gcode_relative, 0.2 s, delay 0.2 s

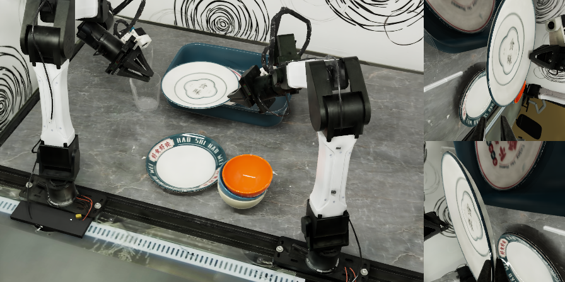R 323 -10 142, 14 79 -60, -17 -58 -80, 4. L 311 214 165, 0 -83 -56, 0 -56 83, 16. Camera -765 -302 1089, 68 22 -70, 31 -95 0

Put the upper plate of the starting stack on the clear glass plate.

T1 G91 G1 X16.5 Y1.0 Z-1.7 A-0.6 B0.1 C-0.4 S0.0
T2 G91 G1 X-13.1 Y-2.8 Z-4.6 A0.1 B-0.3 C0.3 S15.5
